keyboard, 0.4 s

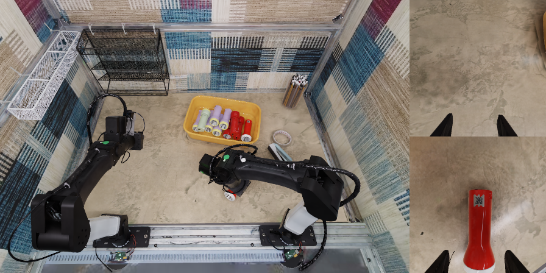R 115 810 335, 25 94 25, 76 -3 -65, 56. L -286 752 511, 6 71 70, 100 0 -8, 47. Camera 892, -1 83 56, 100 1 0

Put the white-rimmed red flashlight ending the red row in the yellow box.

R> a1 f1 w1 L> x1
